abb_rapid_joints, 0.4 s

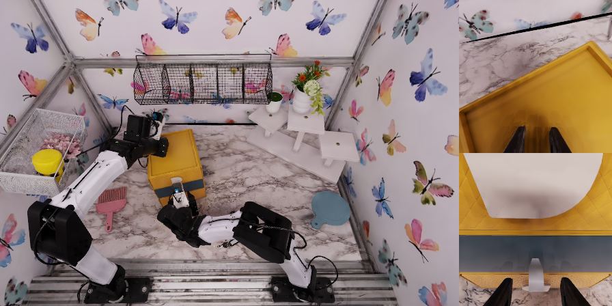R joints 70 119 69 14 49 27, 298 118 102, 89 23 -39, 25 -97 1, 44. L joints -16 95 84 -33 0 0, 449 186 237, 70 -18 -69, -26 -97 0, 21. Camera -117 -62 893, 62 0 -78, 0 -100 0
T_ROB_R: MoveAbsJ [70.5,119.3,69.3,14.5,48.9,26.6], vmax, fine, tool0;
T_ROB_R: g_MoveTo 44.3;
T_ROB_L: MoveAbsJ [-16.4,94.5,83.7,-33.3,-0.2,-0.3], vmax, fine, tool0;
T_ROB_L: g_MoveTo 20.8;

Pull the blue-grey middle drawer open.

T_ROB_R: MoveAbsJ [70.3,120.0,70.1,14.7,48.6,26.3], vmax, fine, tool0;
T_ROB_R: g_MoveTo 43.8;
T_ROB_L: MoveAbsJ [-16.2,95.4,82.0,-36.3,-0.1,-0.2], vmax, fine, tool0;
T_ROB_L: g_MoveTo 19.8;
